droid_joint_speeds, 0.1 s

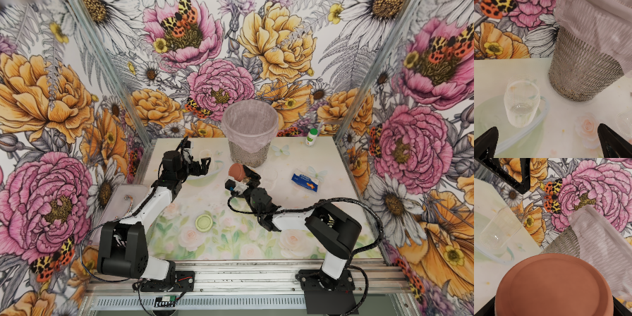R joints 51 104 47 55 26 -44, 368 26 193, 91 41 -3, 31 -63 72, 84. L joints -7 85 55 4 17 -7, 438 200 210, 82 -40 -41, -33 -91 24, 95. Camera -109 30 909, 62 1 -78, -1 -100 -1

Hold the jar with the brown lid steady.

[0.00, 0.01, -0.02, 0.00, 0.02, 0.03, 0.29, -0.04, -0.04, 0.68, -1.08, 0.21, -0.10, 0.00]
